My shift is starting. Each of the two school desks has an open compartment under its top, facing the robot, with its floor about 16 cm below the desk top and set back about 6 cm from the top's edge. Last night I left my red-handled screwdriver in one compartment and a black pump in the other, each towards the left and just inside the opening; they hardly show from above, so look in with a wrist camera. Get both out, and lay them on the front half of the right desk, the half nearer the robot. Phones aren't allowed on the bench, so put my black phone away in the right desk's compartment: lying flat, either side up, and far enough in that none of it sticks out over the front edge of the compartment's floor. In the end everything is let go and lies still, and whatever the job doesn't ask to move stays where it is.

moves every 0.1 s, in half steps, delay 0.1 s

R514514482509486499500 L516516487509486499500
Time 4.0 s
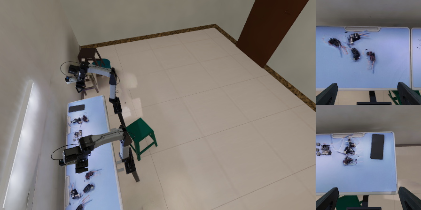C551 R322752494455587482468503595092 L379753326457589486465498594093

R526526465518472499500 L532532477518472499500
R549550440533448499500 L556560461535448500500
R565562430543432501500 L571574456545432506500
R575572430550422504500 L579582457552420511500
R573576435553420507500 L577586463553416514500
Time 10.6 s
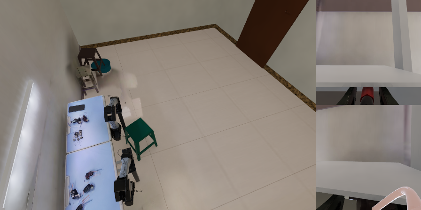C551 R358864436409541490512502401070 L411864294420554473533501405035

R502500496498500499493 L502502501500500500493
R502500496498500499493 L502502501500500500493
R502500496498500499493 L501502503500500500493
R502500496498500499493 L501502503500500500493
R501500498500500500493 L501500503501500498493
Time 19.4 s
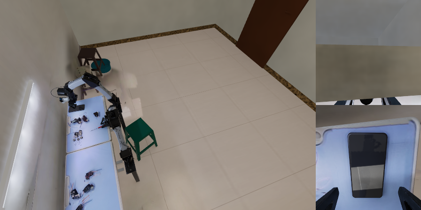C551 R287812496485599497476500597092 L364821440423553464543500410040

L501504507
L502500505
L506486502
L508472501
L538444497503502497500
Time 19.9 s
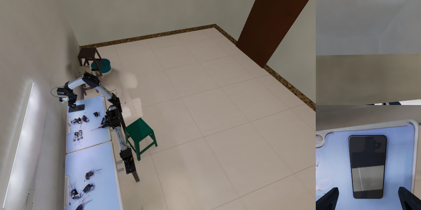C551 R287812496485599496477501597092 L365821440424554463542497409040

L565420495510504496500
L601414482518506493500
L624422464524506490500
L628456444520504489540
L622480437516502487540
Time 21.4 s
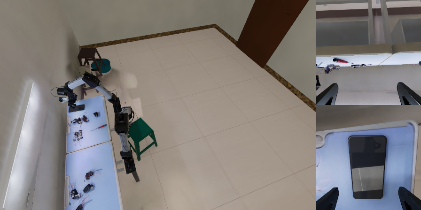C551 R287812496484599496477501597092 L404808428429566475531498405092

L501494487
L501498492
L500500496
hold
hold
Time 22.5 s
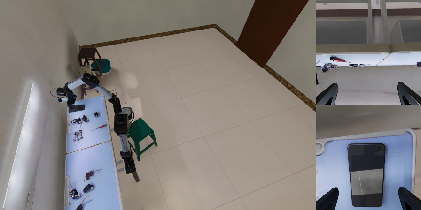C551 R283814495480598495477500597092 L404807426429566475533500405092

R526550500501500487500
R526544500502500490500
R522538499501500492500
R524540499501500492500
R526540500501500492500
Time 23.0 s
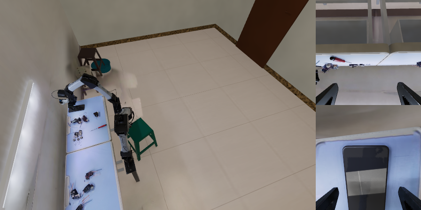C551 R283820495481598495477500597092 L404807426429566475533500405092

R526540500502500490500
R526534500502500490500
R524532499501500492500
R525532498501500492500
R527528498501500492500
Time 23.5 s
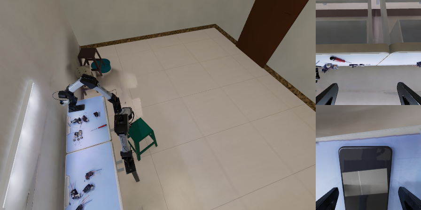C551 R283823495481598495477500597092 L404807426429566475533500405092

R527526498500500489500
R527522498499500491500
R524520499501500492500
R524518499501500492500
R524518499501500492500
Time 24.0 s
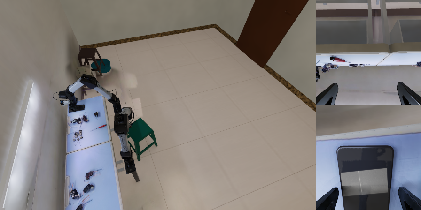C551 R283824495482598495477500597092 L404807426429566475533500405092

R520514500501500494500
R512508498
R507504499
R503502499
hold
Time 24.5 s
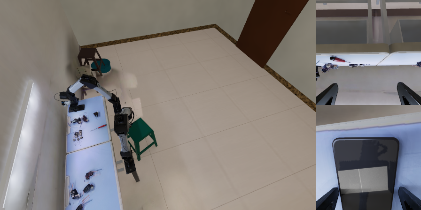C551 R285826495484599496477501597092 L404807426429566475533500405092

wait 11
R503500499501500498460
R503500499500500500460
R502500501500500500460
R503500499500500500460
R503500499500500500460
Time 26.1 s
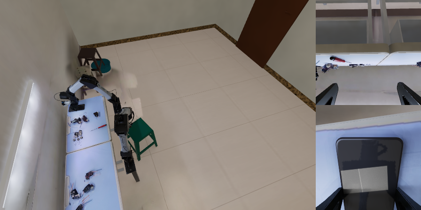C551 R285826496484599496478500598076 L404807426429566475533500405092

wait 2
R503484497
R504468495
R523430471
R544394447500500500490
R561380413499500508490
R566376396498502519490
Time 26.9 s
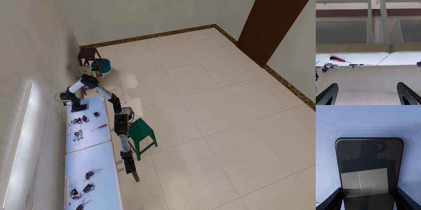C551 R295822491495600497478502598077 L404807426429566475533500405092

R584398390498502519490
R601424395500504515490
R607448397503504512490
R608458398503504512490
R605462397502504516490
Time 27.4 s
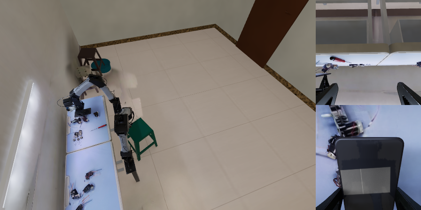C551 R318811468493600498473499596077 L404807426429566475533500405092

R603464396499504517490
R600466393496504516490
R597468389494504515490
R599470385490506513490
R598474381488506512490
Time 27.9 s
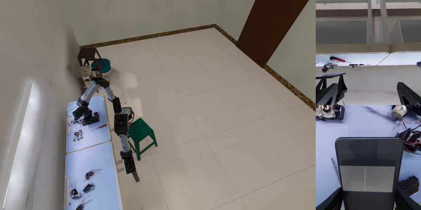C551 R344811445491600501466496594077 L404807426429566475533500405092

R597482378488508512490
R599488375486508512490
R594500386486510512490
R588510396485510511490
R563522414485510511490
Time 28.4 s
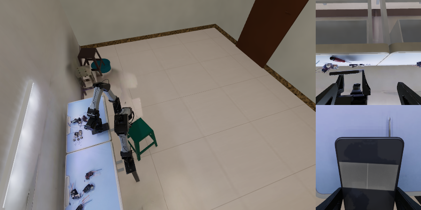C551 R370816426490599502463495593077 L404807426429566475533500405092

R543528429483508510490
R518520447485508509490
R502516464487506510490
R496510479492502508490
R494506484494500508490
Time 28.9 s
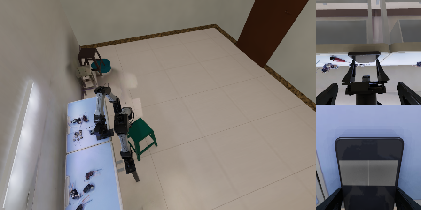C551 R378825418488599498468498595077 L404807426429566475533500405092

R495500485495498507490
R495498485495498507490
R497498488495498507490
R497498488495498507490
R497498488497498507517
R497498488497498507517
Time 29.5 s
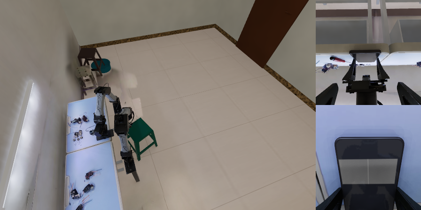C551 R378826418487599497468499595077 L404807426429566475533500405092

R497498488497498507514
R498498488498498506500
R498498488498498506500
R498498488
R497480492
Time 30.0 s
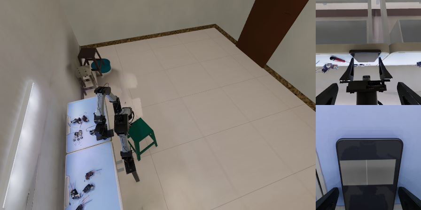C551 R378826417485599496468499595091 L404807426429566475533500405092

R496462494
R482418516497494501500
R469376532494492499500
R449350559487486501500
R428342572478482500500
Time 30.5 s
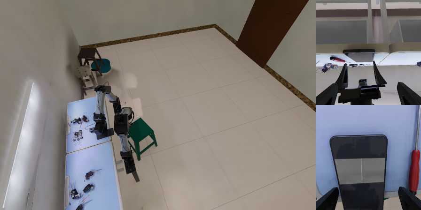C551 R376819424485599503466492594091 L404807426429566475533500405092

R421370599483476499500
R424404628492472499500
R429434637497466497500
R433444637497464497500
R444454622496462498500
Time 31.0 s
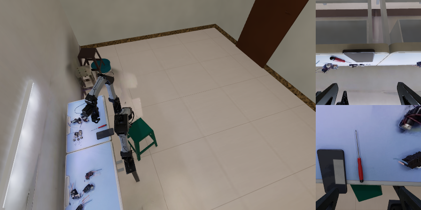C551 R358797447484599495461499592091 L404807426429566475533500405092

R454464609496462498500
R473474578496464498500
R488482554497470497500
R502486527495476496500
R509488515494484498500
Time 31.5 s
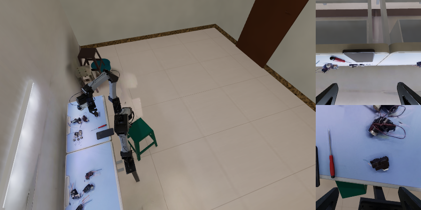C551 R348793465486599494449498586091 L404807426429566475533500405092

R512488507493488497500
R512486507492492499500
R510486507492494499500
R510486507494496499500
R508488506
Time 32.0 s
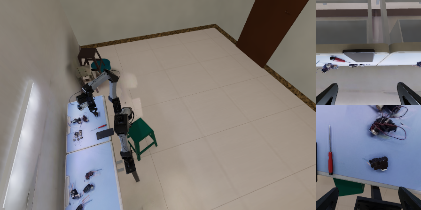C551 R348792466486599492444499583091 L404807426429566475533500405092

R506494502
hold
hold
hold
hold
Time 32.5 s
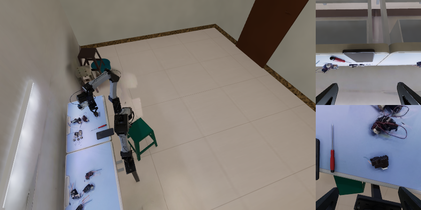C551 R349791466487599491443501582092 L404807426429566475533500405092

hold
L500510504498500506500
L499520508495498511500
L496540516493498521500
L494560525489496530500
L491562531490496535500
L488558534493496536500
L482546527500498530500
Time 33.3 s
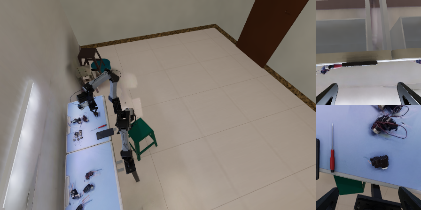C551 R349791466487599491443501582092 L403817427422554468535495406092

L475540522502500527500
L470526513503500519500
L465520511503502512500
L462512503503500508500
L459510494498502506500
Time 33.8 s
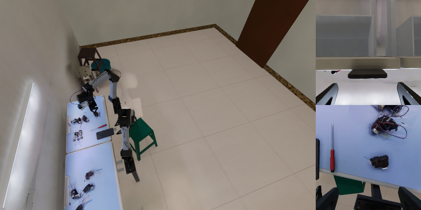C551 R349791466487599491443501582092 L399822430417545468536501407092

L463508484492502503500
L468504482490504502500
L476498490493504501500
L480494491495504502500
L480492491
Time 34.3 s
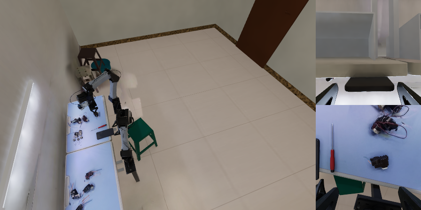C551 R349791466487599491443501582092 L394824429416544468536501407092

L479494489
L482494490
L482494490
L485494489
L487494490
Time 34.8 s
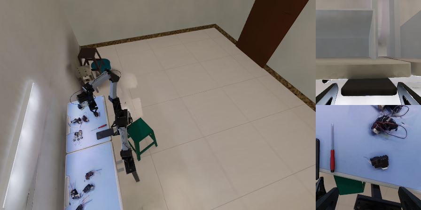C551 R349791466487599491443500582092 L391824427416544468536500407092

L490494493
L493496497
L493496497
L493496497
L493496497
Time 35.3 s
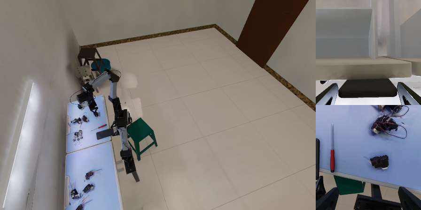C551 R349791466487599491443500582092 L391824427416544468535499406092

L494496498
L496496498
hold
hold
hold
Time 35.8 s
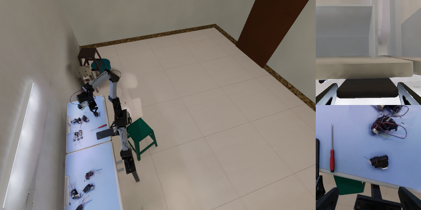C551 R349791466487599491443500582092 L390823426416543468535499406092

hold
L500500500500500500460
L500500500500500500460
L500500500500500500460
L500500500500500500460
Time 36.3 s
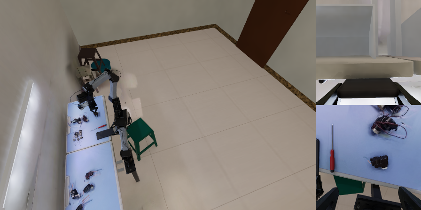C551 R349791466487599491443500582092 L390823426415543468535499406077

L500502500500500500460
L500500500
hold
L502484501
L504468502
L514442508
L523422516504498502490
L539424536512496503490
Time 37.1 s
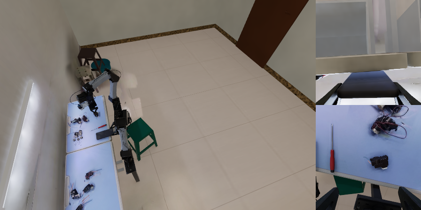C551 R349791466487599491443500582092 L391819424417543465536493407077

L556434557521496502490
L572456561526494500490
L580474558526490496490
L576490552524488495490
L577508550521486492490
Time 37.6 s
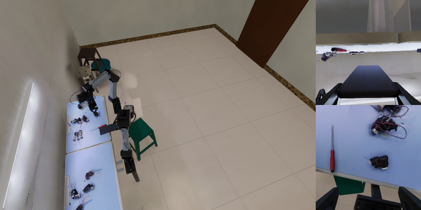C551 R349791466487599491443500582092 L402806432418547466538498407077

L580518547518486488490
L576520545516486487490
L576530547517486485490
L573542548515486485490
L553538533509490489490
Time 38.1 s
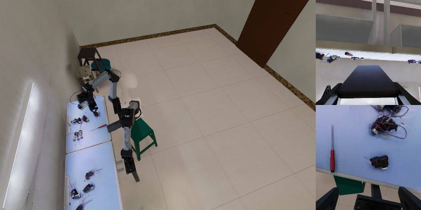C551 R349791466487599491443500582092 L415807441425558468544507411077

L543546527505492489490
L537554531505494489490
L532568537506496492490
L528576536503498493490
L518578529501502494490
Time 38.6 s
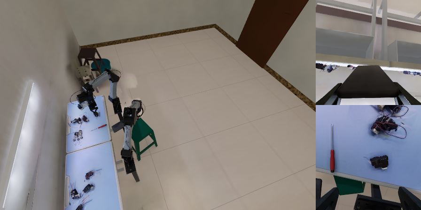C551 R349791466487599491443500582092 L421816447431565468549509413077

L512576527
L501574522494506499490
L495576517490508502490
L484578517490510504490
L474576515488512508490
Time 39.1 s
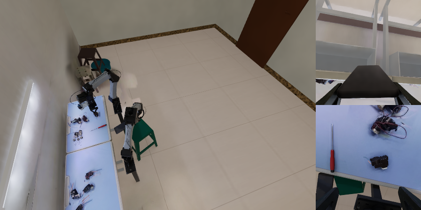C551 R349791466487599491443500582092 L422831451432567470547509412077

L455574509486514513490
L442574504483516519490
L446562499481516518490
L438552487479516519490
L428550480478516521490
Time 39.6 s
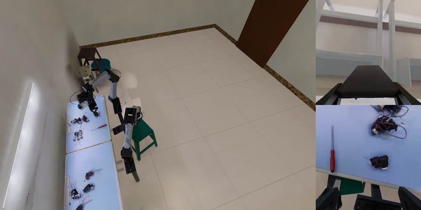C551 R349791466487599491443500582092 L415844453427563472542508410077

L428544476476516520490
L421540466474514520490
L420534464474514520490
L424528463477514518490
L421528460477512518490
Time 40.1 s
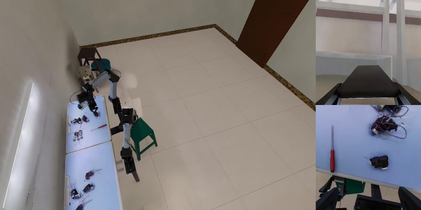C551 R349791466487599491443500582092 L400851450421555473537507407077

L420528457476510516490
L425522462477508514490
L428522461477508514490
L436522462477508512490
L444520463478508510490
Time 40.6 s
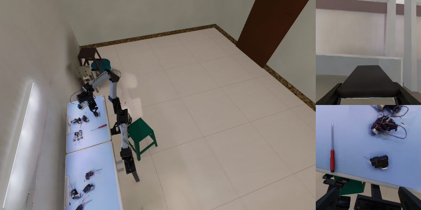C551 R349791466487599491443500582092 L385855445418550472536507407077

L456516466477508508490
L464512472478506506490
L471510477482506507490
L474510480486506507490
L478508480484504506490
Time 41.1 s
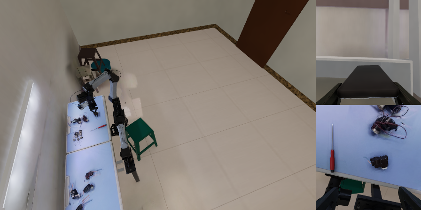C551 R349791466487599491443500582092 L377858441417548472534505406077

L481506479484504506490
L480506485488502508490
L483506484489502506490
L483506484489502506490
L489506485489502506490
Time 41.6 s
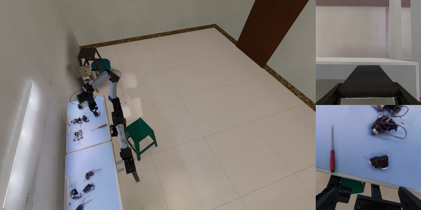C551 R349791466487599491443500582092 L373859440416547472533503406077

L493504486489502506490
L496504490491502507490
L498502490492502508490
L498502490492500508490
L497502488492500508490
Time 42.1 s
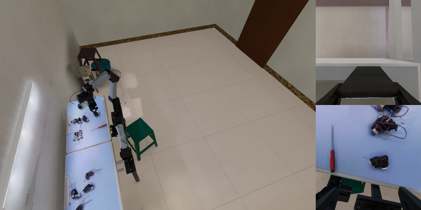C551 R349791466487599491443500582092 L372859439416547472532501405077

L498504490493500506490
L499506491494500504490
L501508494
hold
hold
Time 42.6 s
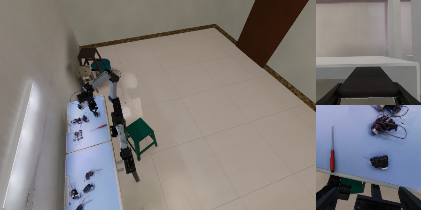C551 R349791466487599491443500582092 L372860438415543471532499405077

L500498504
L500498504
L500500504
L500498504
L500498504
L500498504
L500500504
L500498504
L498500504
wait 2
L492500499
L483498495
L464500487
